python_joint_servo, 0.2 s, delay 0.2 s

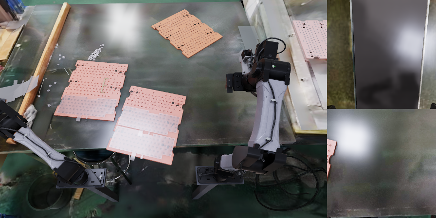R joints -13 76 99 -85 -5 -12, 273 -358 307, 47 -1 -88, -1 -100 0, 92. L joints 54 144 135 -70 -8 -43, 292 753 48, -1 22 -98, 99 12 1, 92. Camera -194 -45 932, 51 -2 -86, -2 -100 1
right.servo_j([-0.236, 1.333, 1.724, -1.476, -0.086, -0.202])
right.gripper.move(0.092)
left.servo_j([0.945, 2.517, 2.353, -1.221, -0.131, -0.747])
left.gripper.move(0.092)

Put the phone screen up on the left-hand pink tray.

left.servo_j([0.935, 2.576, 2.336, -1.186, -0.133, -0.739])
